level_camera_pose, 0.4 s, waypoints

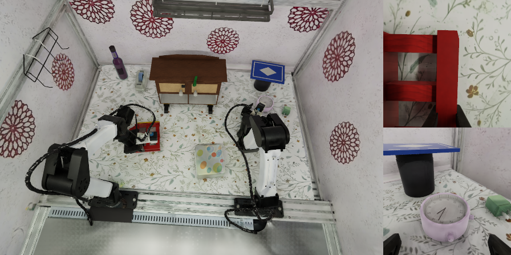R 354 888 560, 58 11 80, 81 0 -59, 93. L -213 888 354, 34 94 -2, 10 -6 -99, 18. Camera 935, 1 89 46, 100 -1 0
R589722390558511580581500441093 L447722338534594498510494401018

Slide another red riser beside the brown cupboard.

R589722390559511580581500441093 L447718341534594503510500400005
